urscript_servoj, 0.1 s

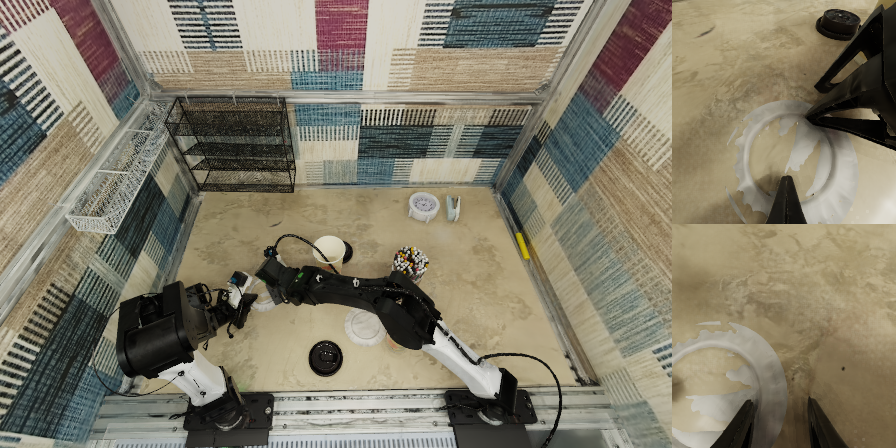R joints 63 146 119 -29 20 25, 332 212 21, 53 30 -79, 51 -86 2, 41. L joints 24 94 17 22 50 45, 288 293 19, 66 -54 -52, -61 -79 5, 0. Camera -121 59 872, 62 -1 -78, -2 -100 0
servoj([1.1025, 2.5449, 2.0737, -0.5116, 0.3541, 0.4311]) # right
rq_move(144) # right
servoj([0.4206, 1.6320, 0.2960, 0.3882, 0.8778, 0.7772]) # left
rq_move(255) # left

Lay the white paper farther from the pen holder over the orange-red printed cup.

servoj([1.1007, 2.5686, 2.0597, -0.4526, 0.3437, 0.4236]) # right
rq_move(148) # right
servoj([0.3992, 1.7600, 0.2560, 0.6229, 0.8608, 0.7413]) # left
rq_move(254) # left
